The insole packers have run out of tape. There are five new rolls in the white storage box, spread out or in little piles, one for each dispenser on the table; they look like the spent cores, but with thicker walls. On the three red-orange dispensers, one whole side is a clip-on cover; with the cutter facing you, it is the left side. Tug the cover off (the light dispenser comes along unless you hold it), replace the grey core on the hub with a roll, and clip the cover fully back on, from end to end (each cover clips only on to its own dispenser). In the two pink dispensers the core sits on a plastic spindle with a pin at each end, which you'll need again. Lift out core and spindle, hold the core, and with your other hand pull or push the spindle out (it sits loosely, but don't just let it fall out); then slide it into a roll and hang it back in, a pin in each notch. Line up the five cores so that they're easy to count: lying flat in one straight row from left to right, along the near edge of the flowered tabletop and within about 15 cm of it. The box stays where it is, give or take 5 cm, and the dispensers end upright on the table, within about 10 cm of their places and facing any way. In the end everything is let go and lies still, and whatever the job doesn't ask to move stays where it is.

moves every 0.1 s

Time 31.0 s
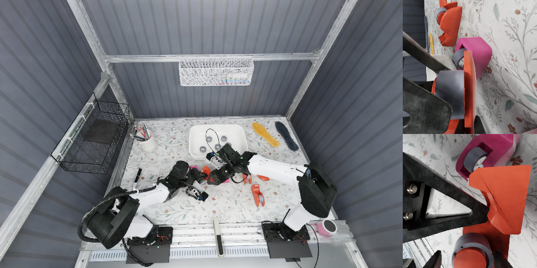C551 R508698335443582496565548559050 L504702343576552540456586473009

R501503503
R501503503
R502503503
R502502503
R501501502
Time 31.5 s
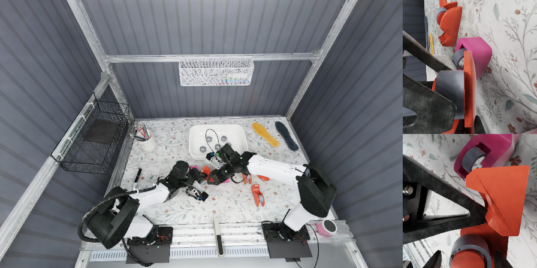C551 R508699335444583496565547559050 L504702343576552540456586473009

R501501502
hold
hold
hold
hold
